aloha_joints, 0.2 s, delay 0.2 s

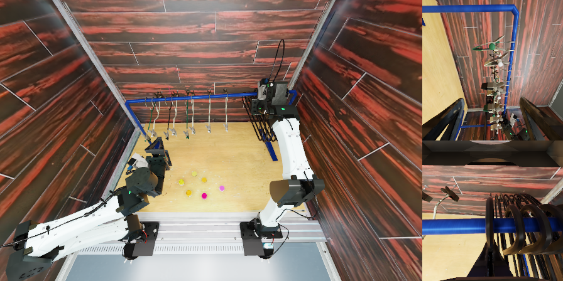R joints 0 102 120 -47 -3 -2, 504 -289 395, 88 6 -48, 8 -100 1, 4. L joints -58 56 43 17 -61 -86, 275 145 348, 100 5 3, -3 -2 100, 89. Camera -47 -63 796, 62 0 -79, -1 -100 0
[-1.011, 0.976, 0.746, 0.301, -1.062, -1.495, 0.99, 0.003, 1.780, 2.102, -0.814, -0.057, -0.041, 0.05]

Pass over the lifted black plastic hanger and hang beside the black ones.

[-1.011, 0.976, 0.746, 0.301, -1.062, -1.495, 0.99, 0.001, 1.744, 2.080, -0.878, -0.049, -0.027, 0.19]
